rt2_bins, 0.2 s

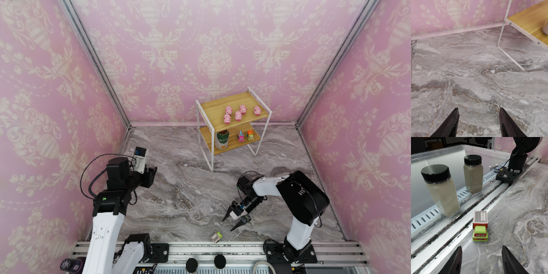R 101 -52 61, -59 73 -34, 77 63 1, 48. L 268 280 251, 78 -21 -59, -26 -97 1, 49. Camera -101 42 906, 63 1 -77, 0 -100 -1

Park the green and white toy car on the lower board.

0 126 136 118 132 123 132 137 128 127 128 128 128 128 120
